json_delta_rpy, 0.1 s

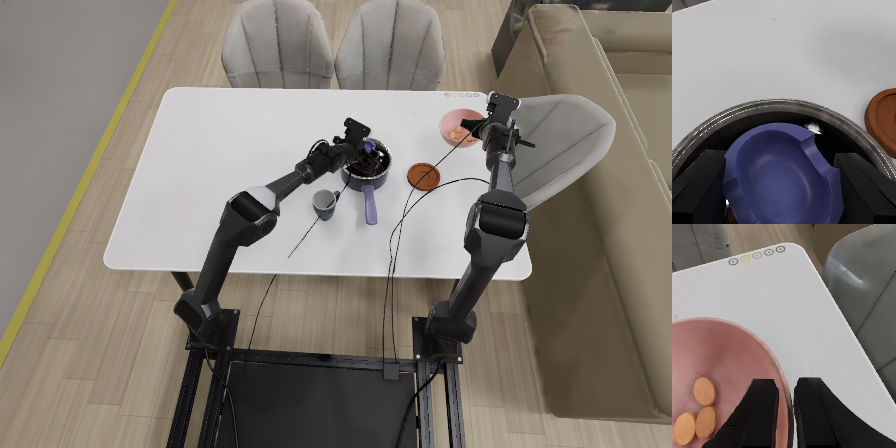R 534 -432 211, 76 -20 -62, -31 -95 -7, 7. L 515 -104 128, 64 -49 -59, -61 -79 -1, 52. Camera -193 -46 955, 48 3 -88, 4 -100 -1

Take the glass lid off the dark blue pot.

{"right": {"position": {"x": 2.3, "y": 10.9, "z": 6.6}, "rotation": {"roll": -1.4, "pitch": 0.5, "yaw": 2.4}, "grip": 0.00}, "left": {"position": {"x": 0.6, "y": 1.3, "z": 5.4}, "grip": 0.14}}
